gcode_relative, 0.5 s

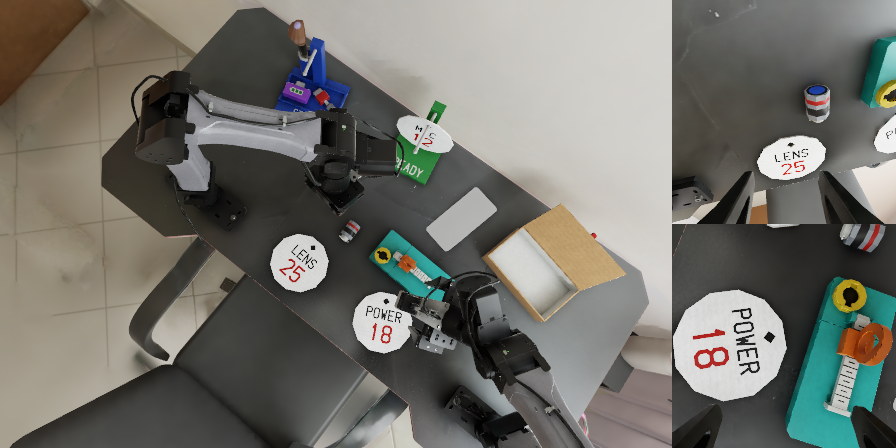R 102 -130 84, -6 51 -86, 95 30 11, 91. L 152 144 116, -19 -11 -98, -15 -98 14, 49. Camera -6 7 952, 15 12 -98, 63 -78 0

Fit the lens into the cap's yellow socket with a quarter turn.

T1 G91 G1 X48.2 Y-32.4 Z-47.0 A2.6 B5.8 C-12.7 S91.7
T2 G91 G1 X3.8 Y-51.2 Z-41.1 A3.6 B5.6 C3.0 S49.4
